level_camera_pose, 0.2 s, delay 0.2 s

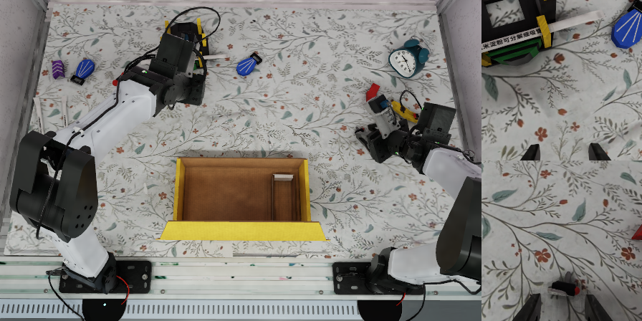R 319 835 350, -40 73 56, 82 0 58, 39. L -111 777 443, 18 85 50, 97 -7 -24, 36. Camera 867, 1 95 31, 100 -1 0
R580709338460573556582500558039 L472694361518585550597493476036

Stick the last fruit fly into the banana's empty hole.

R580711338463574556583500555039
